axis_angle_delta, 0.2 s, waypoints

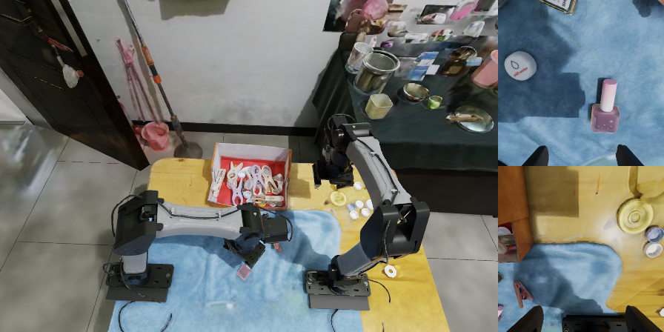R 261 -269 180, -1 0 -100, 0 -100 0, 69. L 59 -9 86, -2 6 -100, -57 -82 -4, 57. Camera -174 -13 923, 55 0 -83, 3 -100 3

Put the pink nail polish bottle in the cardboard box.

right position: 0.0 0.0 0.0; rotation: -0.19 0.48 0.86 0.4; gripper: 7.0
left position: -3.6 -0.1 -1.4; rotation: -0.66 -0.12 -0.74 3.7; gripper: 6.2
